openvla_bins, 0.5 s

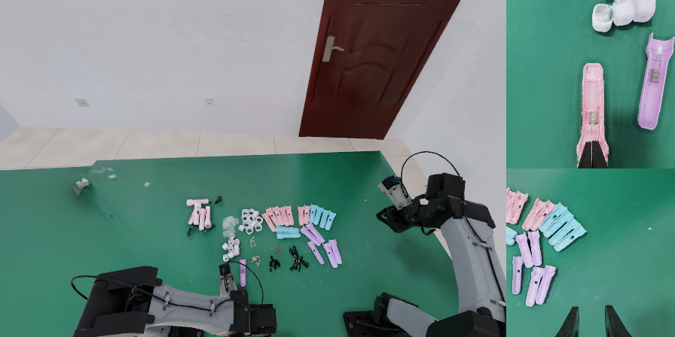R 405 145 696, -22 18 96, 92 -28 26, 24. L -73 399 700, -16 17 97, 96 -19 19, 3. Camera 807, 0 -68 -73

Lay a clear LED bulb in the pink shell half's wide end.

128 128 128 128 128 128 67 131 123 123 129 135 121 17
